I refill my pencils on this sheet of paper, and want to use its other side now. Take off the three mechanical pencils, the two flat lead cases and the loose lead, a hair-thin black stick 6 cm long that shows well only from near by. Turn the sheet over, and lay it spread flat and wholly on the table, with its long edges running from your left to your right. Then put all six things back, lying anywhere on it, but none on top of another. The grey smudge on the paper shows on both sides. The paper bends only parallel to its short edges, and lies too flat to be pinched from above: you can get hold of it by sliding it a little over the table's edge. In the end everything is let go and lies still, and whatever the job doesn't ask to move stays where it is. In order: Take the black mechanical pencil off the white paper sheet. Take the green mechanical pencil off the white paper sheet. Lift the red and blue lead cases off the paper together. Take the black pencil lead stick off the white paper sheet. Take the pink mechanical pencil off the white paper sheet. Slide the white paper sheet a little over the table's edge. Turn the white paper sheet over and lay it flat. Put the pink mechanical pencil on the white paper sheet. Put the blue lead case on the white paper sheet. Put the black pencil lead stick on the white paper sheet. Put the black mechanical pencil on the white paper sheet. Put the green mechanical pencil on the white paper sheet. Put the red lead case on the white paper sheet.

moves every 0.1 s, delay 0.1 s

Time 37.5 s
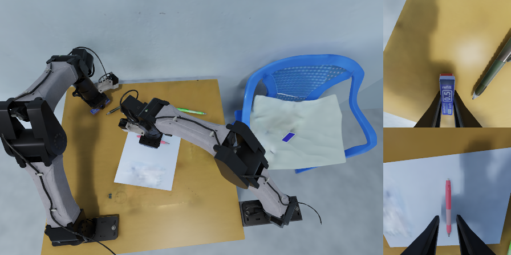C569 R470679306483598502524502597033 L414684342500600499576500435020

R498516502 L500504499
R499515501 L500504499
R500515500 L500504499
R501515500 L501504499
R501515500 L501504499
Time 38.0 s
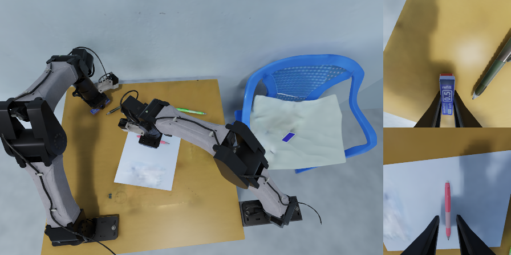C569 R469680307481598503524502597033 L414684342500600499576500435020

R501513500 L500504499
R500510500 L500504498
R500508500 L500504499
R501508500 L500504499
R502508499 L500504498
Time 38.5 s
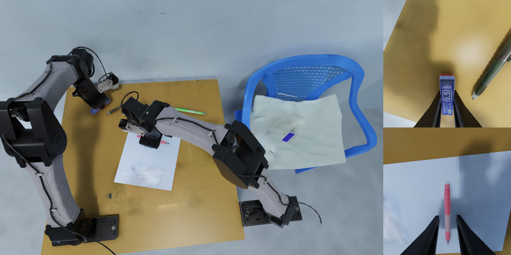C569 R469682307481598503524501597033 L414684342500600499576500435020

R502506499 L500504499
R501502499 L500504499
L500504499
L500504499
R501501500499500500467 L500502499499500500490
